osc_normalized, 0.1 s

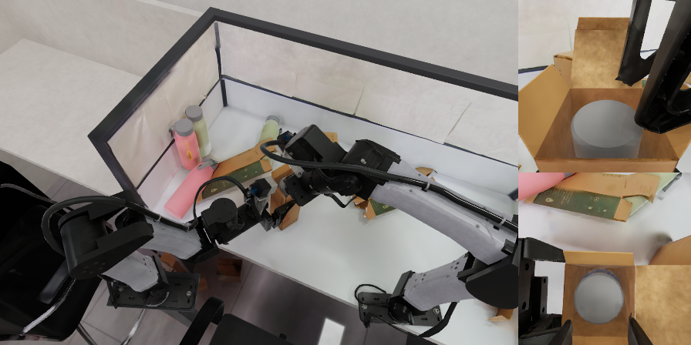R 214 -27 226, 40 31 -86, 64 -77 3, 39. L 223 -5 166, 62 -78 -2, -78 -62 0, 62. Camera -156 34 845, 54 3 -84, 7 -100 0

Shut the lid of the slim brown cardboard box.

[-0.028, -0.084, -0.004, 0.003, -0.013, 0.000, 0.51, 0.000, 0.000, 0.000, 0.000, 0.000, 0.000, -0.29]
